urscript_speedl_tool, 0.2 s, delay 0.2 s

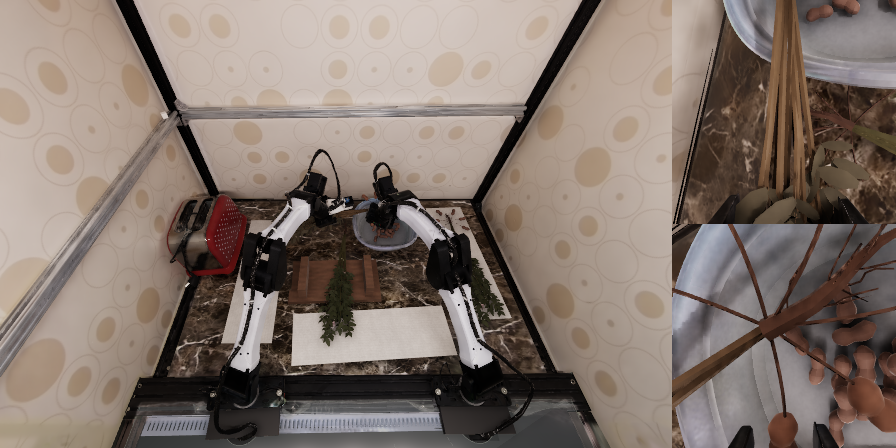R 148 814 688, -20 88 42, 90 33 -26, 34. L -16 782 688, 37 81 45, 23 38 -89, 53. Camera 896, 0 77 64, 100 0 0

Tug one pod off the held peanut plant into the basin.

speedl(in_tool([0.001, 0.000, 0.002, 0.00, 0.00, 0.00]), a=5) # right
rq_move(162) # right
speedl(in_tool([0.000, -0.001, 0.003, -0.01, 0.14, -0.01]), a=5) # left
rq_move(222) # left
